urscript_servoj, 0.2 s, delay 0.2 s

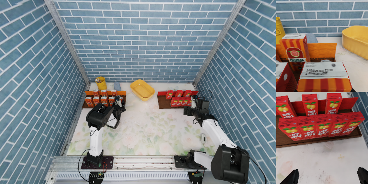R joints -9 68 41 -17 1 -5, 338 -362 149, 71 -13 -70, -10 -99 8, 91. L joints -19 122 37 75 -17 -3, 461 202 74, 99 -2 -17, -2 -100 0, 47. Camera -116 51 890, 64 -1 -77, 0 -100 1
servoj([-0.1488, 1.1911, 0.7184, -0.2924, 0.0104, -0.0945]) # right
rq_move(3) # right
servoj([-0.3262, 2.1242, 0.6393, 1.3035, -0.3017, -0.0524]) # left
rq_move(126) # left

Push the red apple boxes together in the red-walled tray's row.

rq_move(0) # right
servoj([-0.3262, 2.1280, 0.6375, 1.3080, -0.3010, -0.0524]) # left
rq_move(90) # left
